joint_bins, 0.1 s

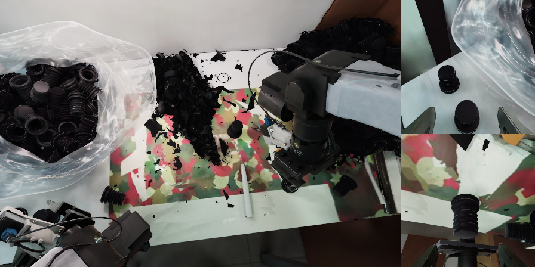R joints 27 114 82 -84 1 0, 233 -194 67, -38 -21 -90, 46 -89 1, 64. L joints -46 89 27 -52 -65 -116, 196 327 65, 54 75 -38, 81 -58 0, 65. Camera 148 48 541, 39 -7 -92, -9 -100 4

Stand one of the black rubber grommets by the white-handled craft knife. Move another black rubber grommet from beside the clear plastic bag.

128 128 128 128 128 128 176 128 128 128 128 128 128 177
